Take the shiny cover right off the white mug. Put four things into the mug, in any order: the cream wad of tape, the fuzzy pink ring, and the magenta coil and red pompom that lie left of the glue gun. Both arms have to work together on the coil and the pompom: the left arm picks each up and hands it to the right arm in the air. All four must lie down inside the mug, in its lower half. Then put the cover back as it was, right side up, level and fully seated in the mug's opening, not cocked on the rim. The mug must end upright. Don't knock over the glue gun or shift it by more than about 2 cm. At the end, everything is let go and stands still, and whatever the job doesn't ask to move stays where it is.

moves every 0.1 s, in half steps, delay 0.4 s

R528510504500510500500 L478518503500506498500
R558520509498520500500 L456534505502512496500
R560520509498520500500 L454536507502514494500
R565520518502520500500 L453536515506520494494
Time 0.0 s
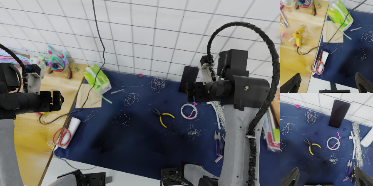C563 R554629318497589546599498511094 L418629309497588547600500506093

R569520522502520498500 L455536523510528493494
R583526523502524500500 L445546523510528493500
R561518522504516500500 L461532520510526495500
R561518522504516498500 L465532520512528495488
R563518522506518498500 L461530520514528493488
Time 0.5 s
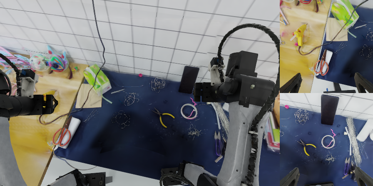C563 R566633318503590543600498497094 L408636308502589546600497502088

R581522523504524498500 L445544517513528491494
R563520520504518500500 L461536516510524493500
R563520522504518500500 L465536516512526493488
R569520520504520498500 L463534516516528493488
R585524519504526498500 L447542515517526491493
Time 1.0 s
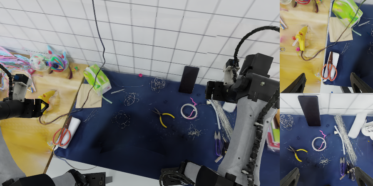C563 R580638320510590542598498481094 L396645310510587548599493492077

R565518518504520498500 L461534514515522491500
R567518518504522498500 L463530514516522493488
R573518518506524498500 L461526516518524495488
R589524517506530498500 L447534515520524493493
R569516518506522498500 L459524514516520493500
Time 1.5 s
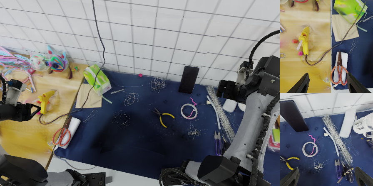C563 R593643322515591539595498468094 L385655311520585549597488481065

R571512518506522496500 L461526514518520493488
R577510520506524496500 L459524516520520495488
R595514520508530494500 L447534515522520493493
R575506518508524494500 L463528510516516493500
R575506516508524494500 L463528510518518493500
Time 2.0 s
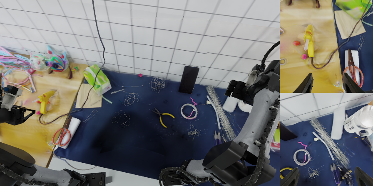C563 R605649324519591537590499456094 L376664313528582551594487470048

R581502519508524492500 L461526512520520493500
R597508520508530492500 L449536513523520491500
R577508516506524492500 L468530506517514489500
R575508514508524492500 L474532502517516487500
R581506515508526492500 L474530506521518487500
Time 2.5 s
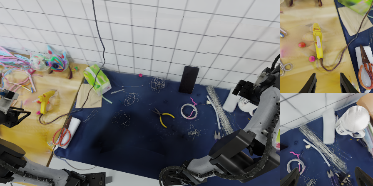C563 R616654325523591534584500445094 L367672314533578553591489460041

R593506517510528493500 L465534510523518487500
R581506515508524492500 L478534503517514485500
R551502511506516494500 L502530504513512485500
R528490508504510494500 L517520511513508487500
R522482509506506492500 L523516515511506487500
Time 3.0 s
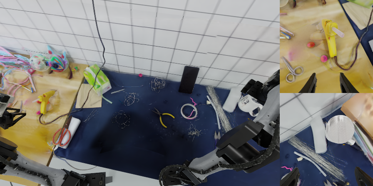C563 R630659327529590532575500434094 L356681316539573556587493450041

R520484507504506492500 L523520517509504486500
R518488507504504494500 L523524515507502486500
R516488507504504494500 L525526513507502486500
R514490507504504496500 L525524515507502486500
R510494505 L521522517507502486500
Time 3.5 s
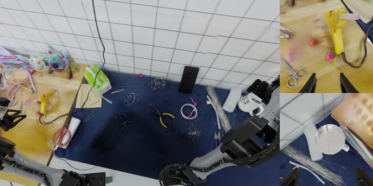C563 R636661328531590530570500428094 L352687317543570558583495445041

R506500500 L521520517507502486500
R504502498 L521520513505502486500
L521514511505500486500
L522508509505500486500
L522506507505500486500
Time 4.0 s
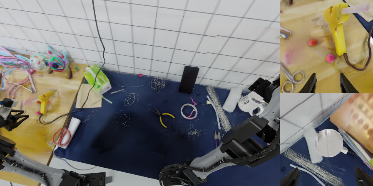C563 R638659329534589532568500427094 L353691318543569558583495444041

L522502507503500486500
L522502507503500484500
L522500507503500484500
L520502505503500486500
L514500501501500490500
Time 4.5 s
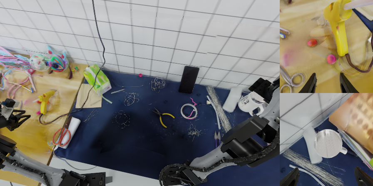C563 R638659328534589531568500427094 L354693319543568559583496444041

L508498498500500494500
L504500498
hold
hold
hold
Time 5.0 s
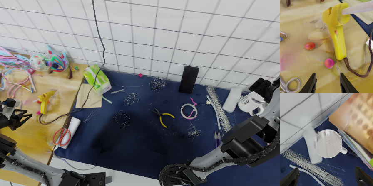C563 R638659329534589531568500427094 L356693320547565560582492444041

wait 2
R515522511 L504514508500510502500
R527538520 L509526515500516502500
R529540522 L511528517500518502500
R527542522 L517526513498518502500
R525528521 L514520509498516502500
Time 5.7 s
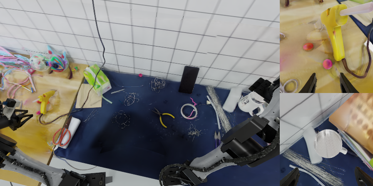C563 R638659329534589531568500427094 L356693320548564560582491443041

R525520523504498494500 L510516507500516504500
R523520521504498494500 L508516504498514504500
R517514517 L508512500496510502500
R513512515 L506510500496506504500
R511512513 L504508498496504504500
